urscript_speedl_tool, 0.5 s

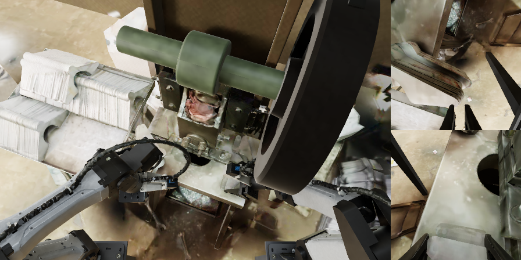R 115 872 253, -76 63 16, 18 -3 98, 63. L -152 788 214, 3 99 15, 2 15 -99, 13. Camera 895, 1 90 45, 100 -1 0

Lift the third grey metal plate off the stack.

speedl(in_tool([-0.006, 0.009, 0.018, -0.01, -0.01, 0.01]), a=5) # right
rq_move(106) # right
speedl(in_tool([0.000, -0.038, 0.021, -0.07, -0.09, -0.09]), a=5) # left
rq_move(223) # left
